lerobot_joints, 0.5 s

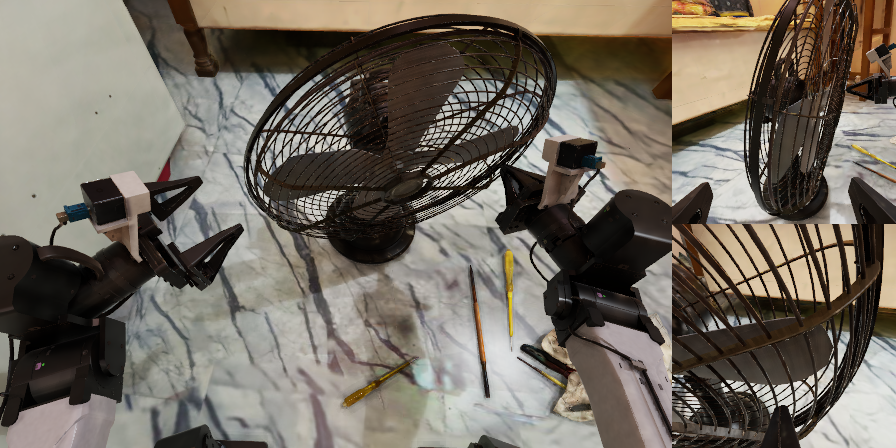R joints -16 70 52 11 -33 -3, 407 -254 323, 95 29 -11, 29 -96 -3, 0. L joints 19 52 47 10 65 0, 290 166 384, 70 -72 3, -71 -70 -9, 91. Camera 61 0 715, 53 3 -85, 3 -100 -2
{"right_j1.pos": -16.3, "right_j2.pos": 70.3, "right_j3.pos": 51.6, "right_j4.pos": 11.4, "right_j5.pos": -33.2, "right_j6.pos": -2.9, "right_grip.pos": 0, "left_j1.pos": 18.8, "left_j2.pos": 52.2, "left_j3.pos": 47.3, "left_j4.pos": 9.8, "left_j5.pos": 64.6, "left_j6.pos": 0.3, "left_grip.pos": 97}

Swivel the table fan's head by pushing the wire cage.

{"right_j1.pos": -16.4, "right_j2.pos": 71.0, "right_j3.pos": 52.5, "right_j4.pos": 14.3, "right_j5.pos": -34.4, "right_j6.pos": -2.0, "right_grip.pos": 0, "left_j1.pos": 19.4, "left_j2.pos": 51.3, "left_j3.pos": 47.1, "left_j4.pos": 11.6, "left_j5.pos": 65.7, "left_j6.pos": -0.5, "left_grip.pos": 97}
